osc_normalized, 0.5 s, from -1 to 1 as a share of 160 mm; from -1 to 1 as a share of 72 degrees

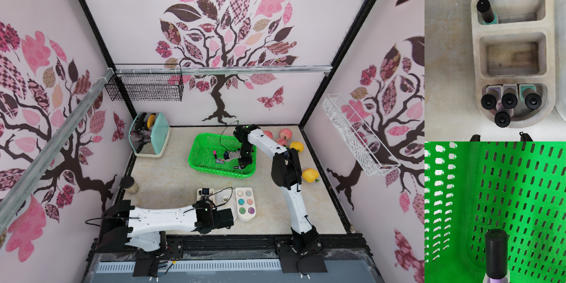R 381 -99 62, -19 7 -98, 98 2 -19, 17. L 113 114 103, 46 10 -88, -3 -99 -13, 29. Camera -132 65 887, 64 0 -76, -1 -100 -1

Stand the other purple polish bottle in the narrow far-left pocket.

[-0.266, 0.564, 0.633, 0.338, -0.130, 0.322, 0.94, 0.133, -0.040, 0.397, 0.027, 0.008, -0.499, 0.37]
